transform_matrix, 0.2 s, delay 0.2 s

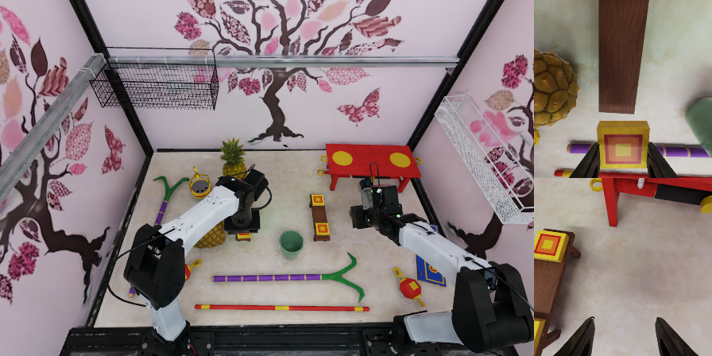R 364 -252 109, 65 7 -76, 14 -99 3, 56. L 296 130 114, 11 0 -99, 6 -100 1, 41. Camera -118 65 880, 63 -1 -77, -1 -100 0
right matrix: 0.747 0.145 0.649 0.364 0.132 -0.989 0.068 -0.252 0.652 0.035 -0.758 0.109; gripper: 0.056
left matrix: 0.992 0.064 0.107 0.296 0.065 -0.998 0.000 0.130 0.106 0.007 -0.994 0.114; gripper: 0.041

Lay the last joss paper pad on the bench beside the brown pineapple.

right matrix: 0.524 0.307 0.794 0.393 0.359 -0.925 0.121 -0.298 0.772 0.222 -0.595 0.115; gripper: 0.051
left matrix: 0.985 -0.011 0.172 0.336 -0.009 -1.000 -0.014 0.139 0.172 0.013 -0.985 0.104; gripper: 0.037
